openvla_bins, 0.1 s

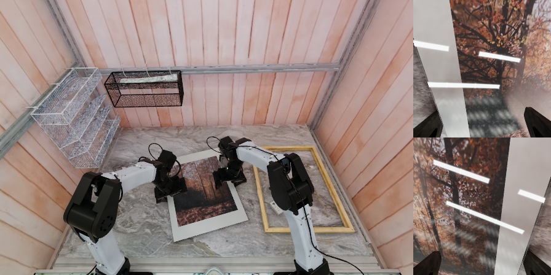R 87 214 913, -19 75 64, 94 -5 34, 88. L -131 251 886, 27 61 75, 92 -38 -3, 87. Camera 828, -3 -70 -72

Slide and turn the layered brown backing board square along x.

131 128 127 128 131 131 248 131 127 130 128 131 131 247
